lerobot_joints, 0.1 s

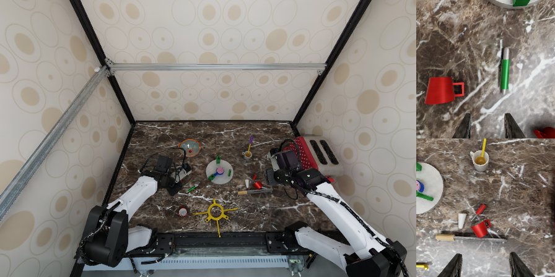R joints 21 57 52 -53 8 12, 245 -235 176, 53 7 -85, 13 -99 0, 51. L joints -14 73 39 -35 17 34, 244 192 69, 27 -36 -89, -79 -62 2, 34. Camera -120 66 885, 63 -2 -77, -2 -100 1
{"right_j1.pos": 20.7, "right_j2.pos": 57.2, "right_j3.pos": 51.9, "right_j4.pos": -52.9, "right_j5.pos": 7.9, "right_j6.pos": 11.5, "right_grip.pos": 55, "left_j1.pos": -14.0, "left_j2.pos": 72.7, "left_j3.pos": 38.9, "left_j4.pos": -34.8, "left_j5.pos": 16.6, "left_j6.pos": 34.0, "left_grip.pos": 36}

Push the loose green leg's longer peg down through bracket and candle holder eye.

{"right_j1.pos": 20.7, "right_j2.pos": 57.2, "right_j3.pos": 51.9, "right_j4.pos": -52.9, "right_j5.pos": 7.9, "right_j6.pos": 11.5, "right_grip.pos": 54, "left_j1.pos": -11.9, "left_j2.pos": 65.7, "left_j3.pos": 27.3, "left_j4.pos": -19.5, "left_j5.pos": 25.0, "left_j6.pos": 34.9, "left_grip.pos": 37}
